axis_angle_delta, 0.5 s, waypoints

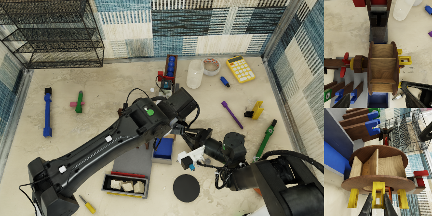R 320 -132 106, 61 77 -17, 29 -2 96, 17. L 333 -64 194, 50 -8 -86, -17 -99 0, 80. Camera 19 -46 827, 49 -2 -87, -5 -100 -1

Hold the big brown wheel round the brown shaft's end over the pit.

right position: 0.8 1.2 1.5; rotation: 0.25 -0.97 0.07 3.5; gripper: 0.0
left position: 0.0 0.1 0.4; rotation: -0.79 -0.60 -0.10 0.4; gripper: 8.0
